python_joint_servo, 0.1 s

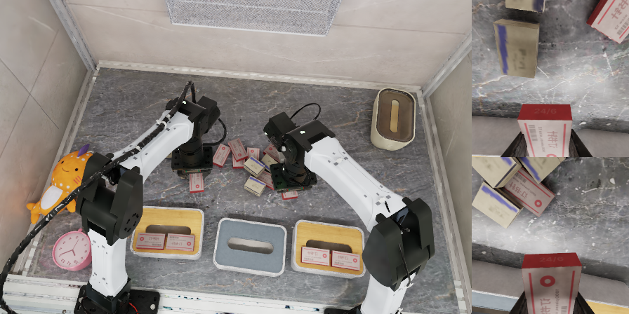R joints 35 113 97 -76 1 21, 303 -95 118, -2 -2 -100, 22 -97 1, 38. L joints -23 117 96 -77 4 -31, 328 151 86, -17 -2 -99, 17 -99 -1, 38. Camera -25 29 917, 45 2 -89, 9 -100 2
right.servo_j([0.617, 1.965, 1.696, -1.323, 0.013, 0.372])
right.gripper.move(0.038)
left.servo_j([-0.397, 2.050, 1.683, -1.341, 0.076, -0.541])
left.gripper.move(0.038)

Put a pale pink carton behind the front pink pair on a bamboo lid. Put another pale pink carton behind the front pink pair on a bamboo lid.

right.servo_j([0.534, 1.837, 1.544, -1.283, 0.012, -0.355])
right.gripper.move(0.022)
left.servo_j([-0.435, 1.958, 1.669, -1.405, -0.034, 0.134])
left.gripper.move(0.022)
